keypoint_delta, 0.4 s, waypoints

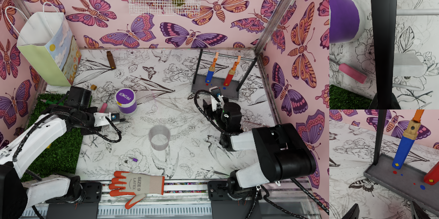R 217 755 460, -18 34 92, 95 -18 25, 63. L -250 758 343, 19 93 31, 11 30 -95, 12. Camera 849, 1 88 48, 100 -2 0

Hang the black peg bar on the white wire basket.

R472494491469479481424465501 L537474533549485488546500465
